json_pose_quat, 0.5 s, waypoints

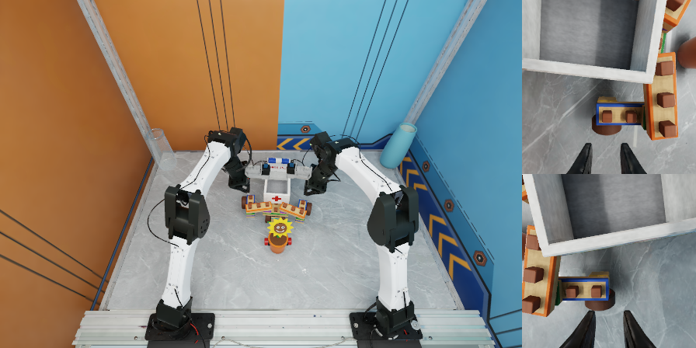R 413 -108 135, 8 31 -95, 97 -24 0, 27. L 424 116 140, 0 -31 -95, -100 -1 0, 27. Camera -135 58 871, 65 1 -76, 0 -100 -1
{"right": {"position": [0.413, -0.108, 0.135], "rotation": [0.099, -0.777, -0.609, -0.127], "gripper": 0.027}, "left": {"position": [0.424, 0.116, 0.140], "rotation": [0.110, 0.701, -0.696, 0.111], "gripper": 0.027}}

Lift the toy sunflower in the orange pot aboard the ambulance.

{"right": {"position": [0.388, -0.223, 0.151], "rotation": [0.098, -0.777, -0.608, -0.132]}, "left": {"position": [0.369, 0.108, 0.177], "rotation": [0.210, 0.699, -0.643, 0.231]}}
